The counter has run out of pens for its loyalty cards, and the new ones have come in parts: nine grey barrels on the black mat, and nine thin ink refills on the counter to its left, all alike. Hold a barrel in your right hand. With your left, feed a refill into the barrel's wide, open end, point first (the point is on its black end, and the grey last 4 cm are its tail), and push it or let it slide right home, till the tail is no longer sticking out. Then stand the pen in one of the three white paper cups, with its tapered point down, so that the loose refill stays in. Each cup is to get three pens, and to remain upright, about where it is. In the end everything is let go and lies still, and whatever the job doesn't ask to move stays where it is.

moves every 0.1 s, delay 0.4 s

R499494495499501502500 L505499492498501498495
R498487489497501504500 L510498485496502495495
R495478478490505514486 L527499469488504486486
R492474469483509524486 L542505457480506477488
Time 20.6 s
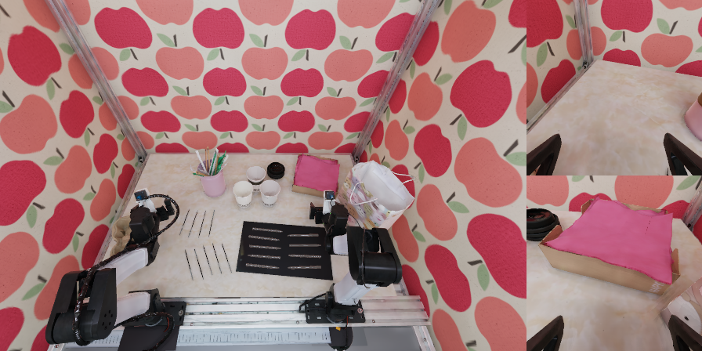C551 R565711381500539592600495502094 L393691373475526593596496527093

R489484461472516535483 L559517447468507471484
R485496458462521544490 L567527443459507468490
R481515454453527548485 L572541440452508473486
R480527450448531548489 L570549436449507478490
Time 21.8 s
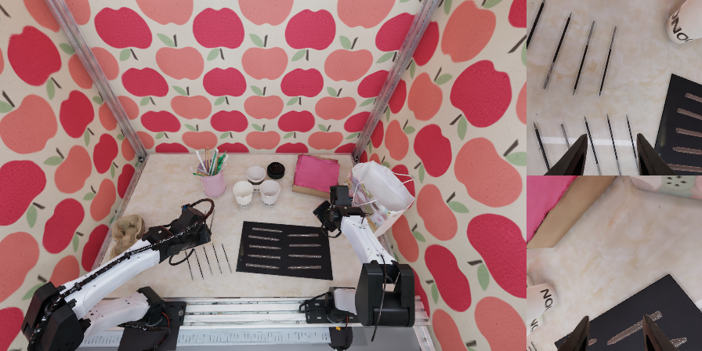C551 R557706361489590542556540428044 L448704339517588544594473519042

R496508484482520504500 L496514482490489509500
R497501488489512503500 L492503489494492506500
R497497490493507502500 L491499492495495505500
R497497491494504501500 L490499492496496505500
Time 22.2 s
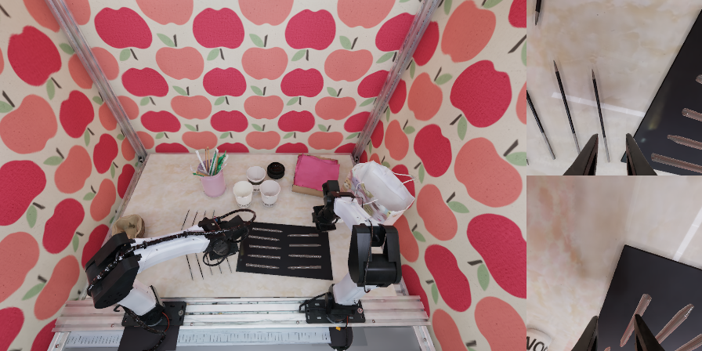C551 R555718356485598510514512402030 L467718329503599516595492531023

R497497491494502501500 L490499492496497505500
R498497491494502501500 L490499492495498505500
R499498492495501501500 L491499493496499505500
R499500493496501501500 L492500494497499504500
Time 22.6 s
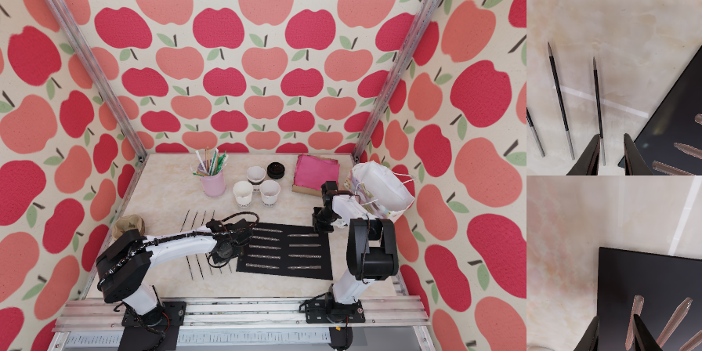C551 R554720355484599504502505400029 L467720327500599513593495537021

R499501494497500500500 L493501495497499503500
R499501497 L495502497
L498502498
hold
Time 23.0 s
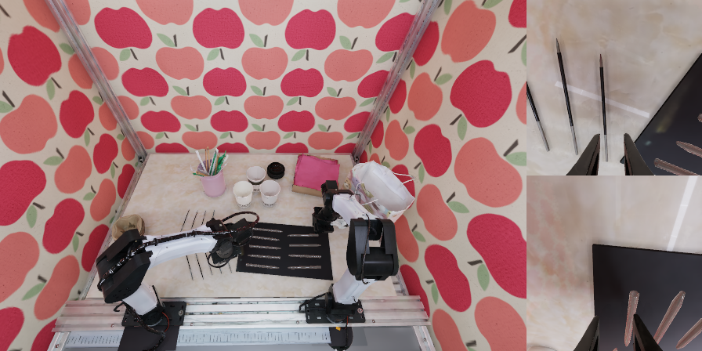C551 R554719353483599502500502400029 L466719326498599512592497539021

hold
hold
hold
hold
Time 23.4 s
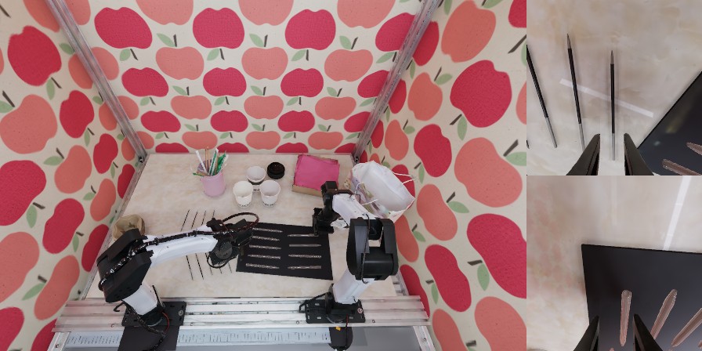C551 R554719352483599499499499400029 L465720325496599509592500540021

hold
R500502497 L502502499
R500505494 L503505497501499500500
R499509492500499500500 L503510496
R499514490 L503514496501498500500
R500514491 L501516498
R500513494 L499516499
R500510497 L499512500
R500509497 L500509500
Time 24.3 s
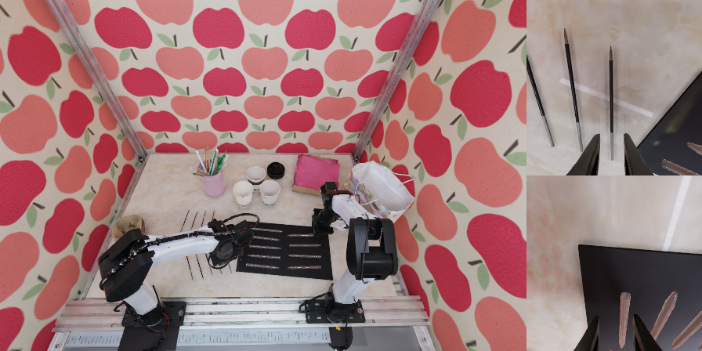C551 R554721351483599499500499400029 L466721324496599509591500540021

R500508496 L500506500
R500507495 L499505500
R500507494 L499505500
R500507493 L499505500
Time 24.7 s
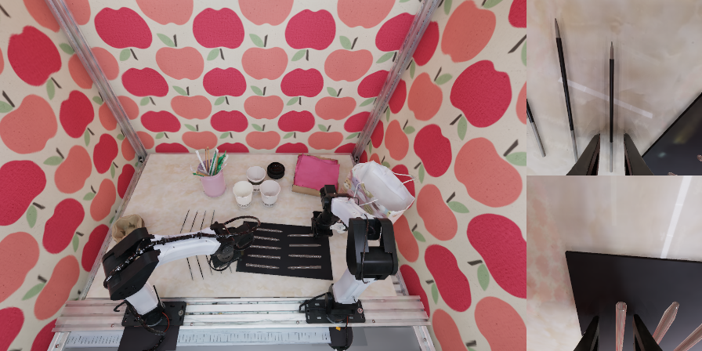C551 R554723351483599500500500400029 L466724324495600509591501542021

R500505494 L499505500
R500503496 L499505500
R500503496 L499505500
R500503496 L499505499
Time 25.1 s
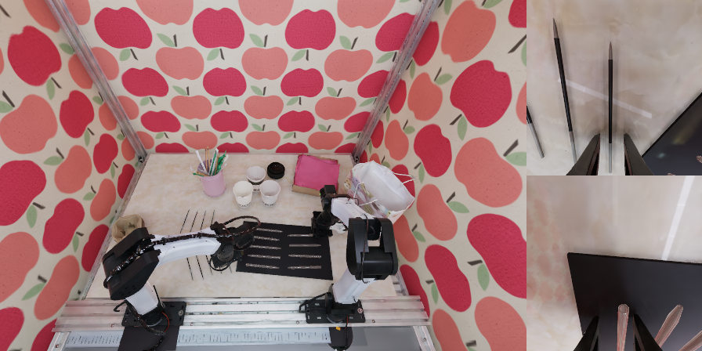C551 R554724351483599500500500400028 L466724324495599509591500542021

R500503496 L499505500
R500503496 L499505500
R500500496 L499503500
R500498496 L499501500
R500498496499499500494
R500499496499499500494 L499502499
R500499497500499500486 L499502500
R500499498500499500488 L499502499
R501499499501499500482 L499503499
R501500501501499500488 L499503499
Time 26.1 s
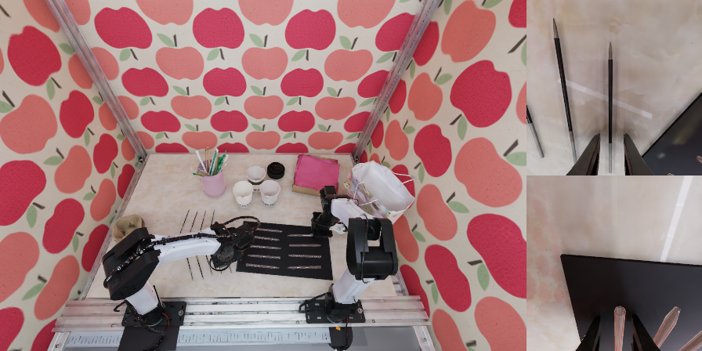C551 R554724350483599500500500400025 L466724324495599509591500542021

R501499503502499500494 L499503499500500500488
R501499503502500500494 L499503499500500500488
R501500502502500500494 L501503500501500499485
R500499503 L503503501501500498491
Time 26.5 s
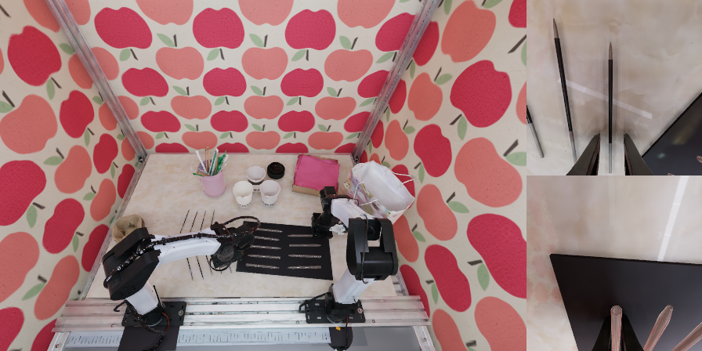C551 R553724349483598498500498400008 L466724324495599509591500542021

R500499502 L506503502501500497500
R500500502 L506504502501500497500
R501499502 L506504502501500497500
R501500502 L506504502501500497499
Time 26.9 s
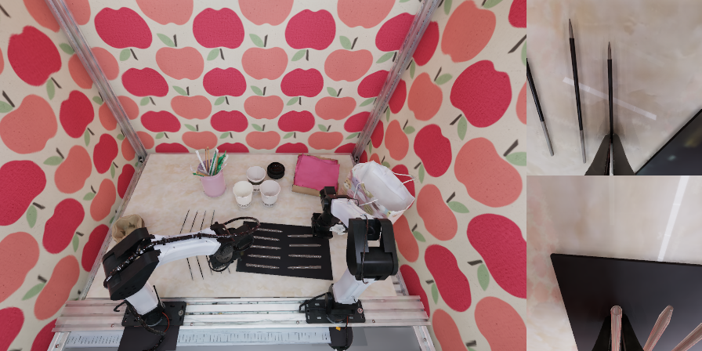C551 R553724349483598498501498400008 L464724323492599508591504542002

R501499502 L506503502501500497499
R500500502 L506503502501500497499
R500499502 L506503502501500497499
R501500502 L506504503501500497499
R500490503503493502494 L506500503501500496499
R498481503505486504494 L507496502501500496499
R492462503511470507494 L508487502499500495499
R488444504517457511494 L511478502498500493499
R480433505523446513494 L513464500494499490499
R474434502525439513494 L512452497490499488499
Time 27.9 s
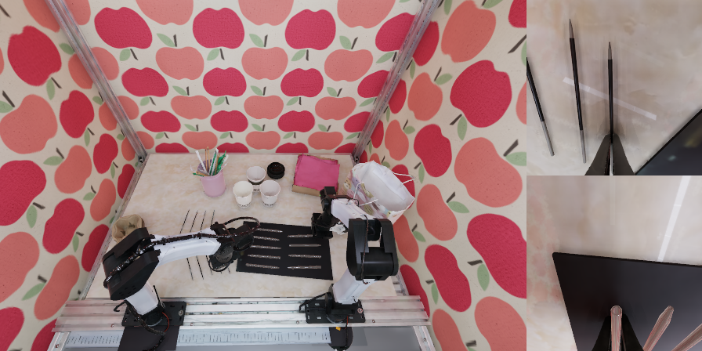C551 R553724349482598498504499400008 L464724323492599508591504542002

R466444496525434512494 L509443494486498485499
R461452494526432512494 L507440489483499483499
R455458495528432512494 L507439484480501481499
R454460496531432513494 L509439480479502480499
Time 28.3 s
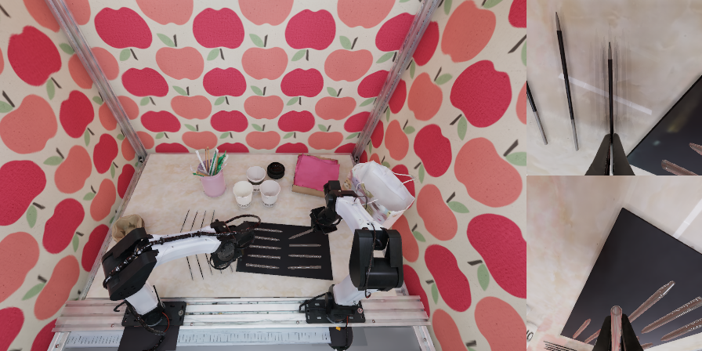C551 R550711351474596506542517411008 L468720324498600505590500543002

R451463498534433514494 L511439478479503477499
R450466499536434515494 L513439477480504475499
R449470499538435516494 L514438477481505473499
R448472500539436518494 L516437478482505471499
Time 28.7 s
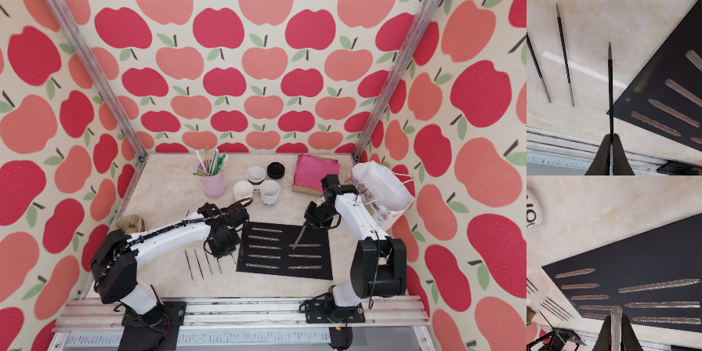C551 R539700349460592505583538460008 L471704324515599492587491548002

R447477501541437519494 L517438479484505469499
R446480503542438521494 L517439480484505468499
R446484502544440523494 L517443483486505467499
R447486502544441524494 L517445486487505466499
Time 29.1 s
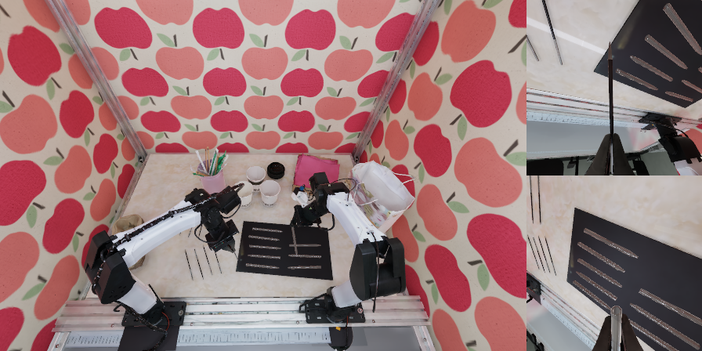C551 R525695347448585499581550530008 L475690321535590475584481550002

R449487500546443526494 L515453491490504468499
R450490498546444528494 L514458494492504469499
R453491496548445530494 L511468499495503474499
R457493492548447531494 L510477502496503477499
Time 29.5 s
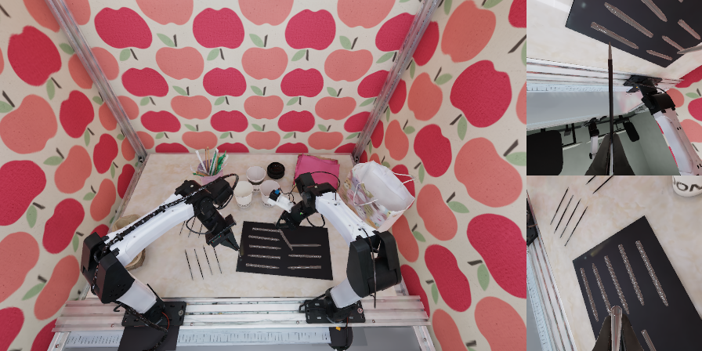C551 R511694345437577492537538585008 L480678319555574462579469553002

R463492489544453530494 L507486504498502483499
R468488487540459529494 L506492505498502487499
R476484488529471523494 L505494504499501490499
R483483489519480518494 L503494503499501491499
